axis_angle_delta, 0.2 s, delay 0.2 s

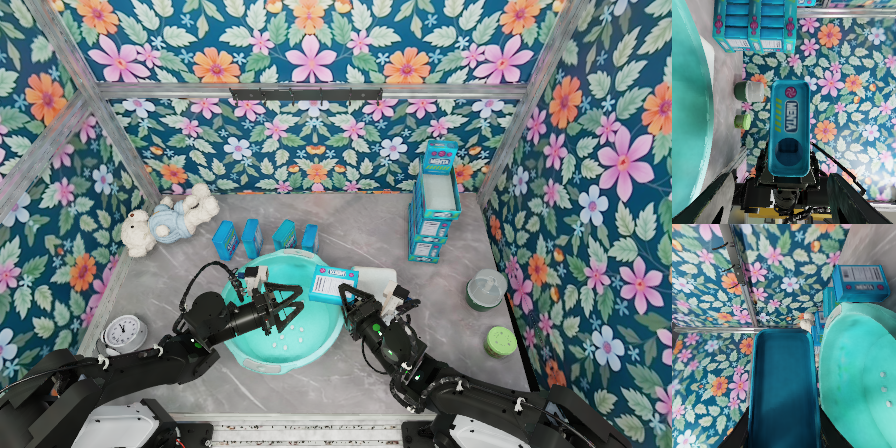R 251 -82 217, 83 56 -1, -1 -1 -100, 33. L 240 17 210, 40 -92 -4, 2 -3 100, 67. Camera -112 -61 905, 63 -1 -78, -1 -100 0

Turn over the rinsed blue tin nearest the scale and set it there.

right position: 0.1 -0.1 0.5; rotation: 0.80 -0.57 -0.21 1.1; gripper: 2.3
left position: 0.2 -0.2 1.0; rotation: -0.71 -0.70 0.00 1.4; gripper: 6.6
